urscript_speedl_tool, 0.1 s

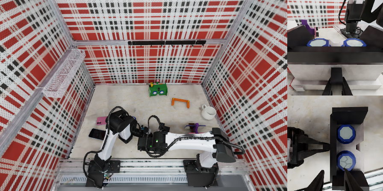R 90 752 242, 12 89 43, 96 0 -26, 30. L 74 843 295, 96 9 -27, -27 0 -96, 16. Camera 885, 0 77 63, 100 0 0

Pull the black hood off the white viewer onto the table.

speedl(in_tool([-0.001, 0.002, 0.051, 0.00, 0.00, 0.00]), a=5) # right
rq_move(179) # right
speedl(in_tool([0.000, 0.000, 0.000, 0.00, 0.00, 0.00]), a=5) # left
rq_move(255) # left
